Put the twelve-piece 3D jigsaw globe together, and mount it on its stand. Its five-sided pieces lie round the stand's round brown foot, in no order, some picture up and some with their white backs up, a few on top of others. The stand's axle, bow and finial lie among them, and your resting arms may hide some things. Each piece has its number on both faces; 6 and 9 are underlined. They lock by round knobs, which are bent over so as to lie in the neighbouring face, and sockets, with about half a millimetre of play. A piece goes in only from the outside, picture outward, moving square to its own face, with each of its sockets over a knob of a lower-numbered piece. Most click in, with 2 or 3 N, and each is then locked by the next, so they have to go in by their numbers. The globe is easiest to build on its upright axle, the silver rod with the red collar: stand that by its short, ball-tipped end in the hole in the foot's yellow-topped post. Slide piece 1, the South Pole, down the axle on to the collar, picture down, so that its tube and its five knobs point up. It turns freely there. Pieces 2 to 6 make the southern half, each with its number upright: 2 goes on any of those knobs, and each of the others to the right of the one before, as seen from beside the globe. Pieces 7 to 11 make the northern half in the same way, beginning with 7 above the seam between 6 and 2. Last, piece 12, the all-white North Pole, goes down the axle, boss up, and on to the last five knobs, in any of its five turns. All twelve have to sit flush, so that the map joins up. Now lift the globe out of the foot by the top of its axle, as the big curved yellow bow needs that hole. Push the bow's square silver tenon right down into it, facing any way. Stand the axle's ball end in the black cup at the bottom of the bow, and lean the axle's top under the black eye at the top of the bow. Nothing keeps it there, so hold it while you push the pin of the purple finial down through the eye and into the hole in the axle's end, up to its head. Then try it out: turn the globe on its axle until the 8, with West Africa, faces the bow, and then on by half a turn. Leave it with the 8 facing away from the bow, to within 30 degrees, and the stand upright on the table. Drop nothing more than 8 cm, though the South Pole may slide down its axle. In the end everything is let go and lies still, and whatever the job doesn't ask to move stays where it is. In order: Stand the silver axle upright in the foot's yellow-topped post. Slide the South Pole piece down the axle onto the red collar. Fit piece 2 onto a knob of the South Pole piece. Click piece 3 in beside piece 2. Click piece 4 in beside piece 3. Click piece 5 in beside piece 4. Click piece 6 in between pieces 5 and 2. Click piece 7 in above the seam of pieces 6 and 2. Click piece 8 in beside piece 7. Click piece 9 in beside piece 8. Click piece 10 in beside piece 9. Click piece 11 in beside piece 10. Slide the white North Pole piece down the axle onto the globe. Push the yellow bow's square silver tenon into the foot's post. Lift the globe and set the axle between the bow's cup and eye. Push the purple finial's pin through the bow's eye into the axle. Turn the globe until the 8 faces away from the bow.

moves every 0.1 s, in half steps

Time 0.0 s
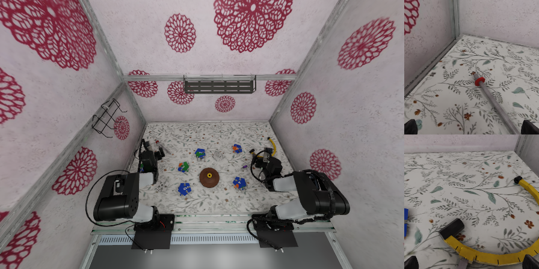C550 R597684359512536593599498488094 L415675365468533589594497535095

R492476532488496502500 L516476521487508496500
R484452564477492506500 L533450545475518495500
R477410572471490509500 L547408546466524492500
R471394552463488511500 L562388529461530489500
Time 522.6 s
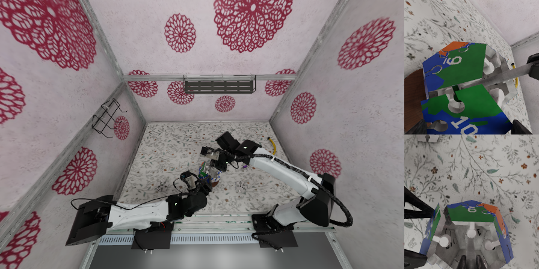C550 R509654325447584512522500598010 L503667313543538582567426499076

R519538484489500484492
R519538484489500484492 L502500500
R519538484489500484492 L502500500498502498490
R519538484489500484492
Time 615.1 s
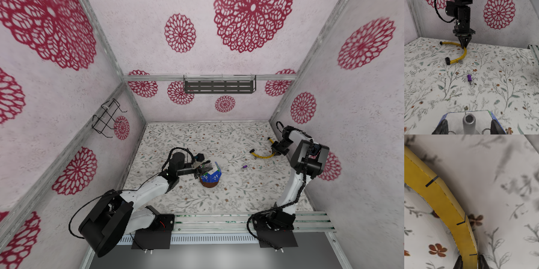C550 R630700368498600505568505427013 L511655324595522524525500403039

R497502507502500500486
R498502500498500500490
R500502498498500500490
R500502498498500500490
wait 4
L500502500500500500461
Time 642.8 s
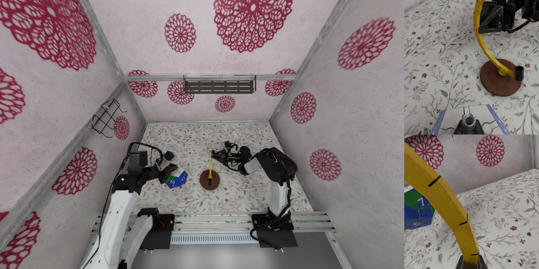C550 R512670348401499510509530595011 L467649319568557546557498418010

R502492544508518500490
R506490554510524500490
R508490555511524502490
R509490557511524502490
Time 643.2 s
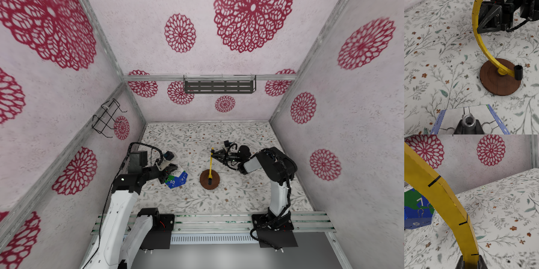C550 R512670349400500509509530595011 L467649319568557546557498418010

R507490558511524502490
R509490557511524502490
R508492553509524502490
R509492549509524502490
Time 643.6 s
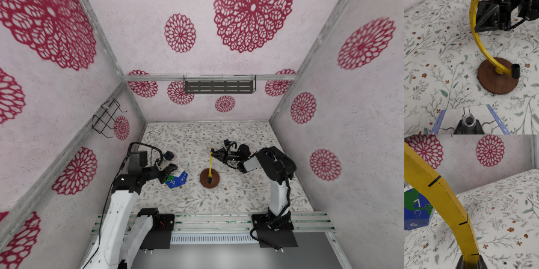C550 R512670351400499509509530595011 L467649319568557546557498418010

R505492540508522500490
R504494532506518501490
R503494526506516501490
R500496520504514501490
R500496520504512501490
R499498514502512502490
R498500509502510502490
R500500508502510502490
R500500508502510502490
R500500508502510502490
R500500508502510502490
R500500508502510502490
R498500509502510502490
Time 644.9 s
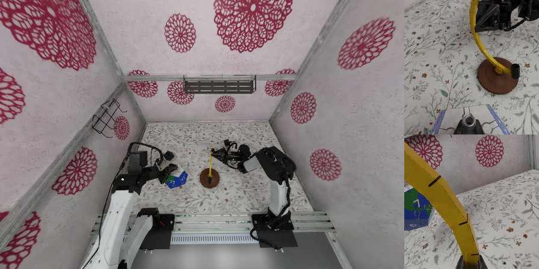C550 R512670351400499510509530595011 L467649319568557546557498418010

R498500509502510500490
R498500509502508500490
R498500509502508500490
R496500509502508500534
R498500509502508500534
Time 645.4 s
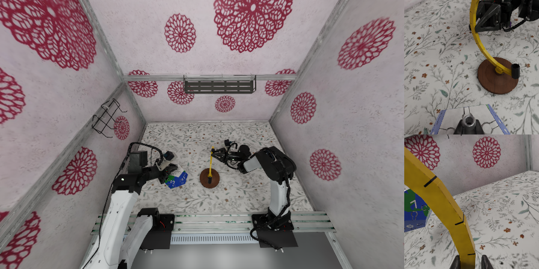C550 R512670353401499514513529595031 L467649319568557546557498418010

R497500505500506500525
R494498489
R493498483498490500500
R493496483498490500500
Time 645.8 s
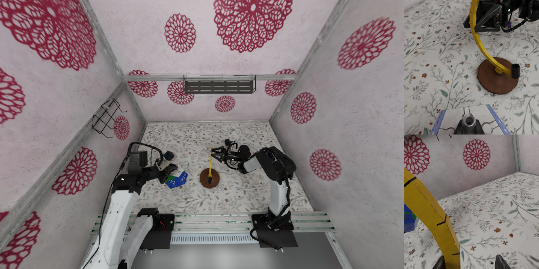C550 R513671355402499519518529594044 L467649319568557546557498418010

R503494485500490500500
R514496487500492500500
R528496487500494500500
R538494487
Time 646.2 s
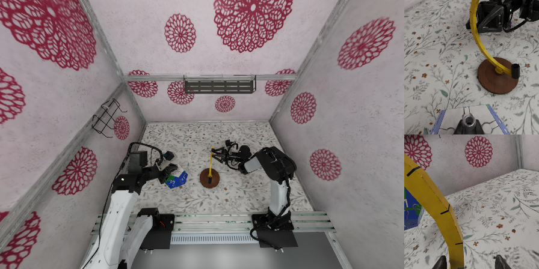C550 R515672353402501518517531594044 L467649319568557546557498418010

R555486488500496502500
R564476486500496502500
R557460487493500503500
R541446490484504503500
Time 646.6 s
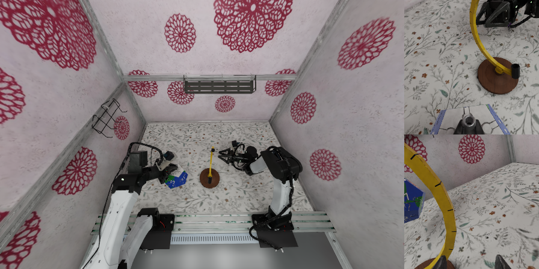C550 R525673353402503521521536591044 L467649319568557546557498418010

R525444491474508501500
R521454494463512499500
R523470494453516497500
R528482499446522496500
